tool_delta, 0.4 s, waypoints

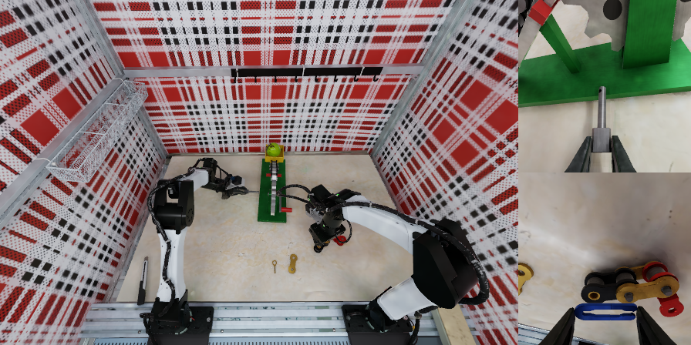R 227 735 290, 1 100 -3, 90 0 45, 56. L -79 759 524, 87 48 7, -6 25 -97, 18. Camera 806, -1 77 64, 100 1 0

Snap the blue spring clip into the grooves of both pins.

R498516498500502483485 L500500500500500500485
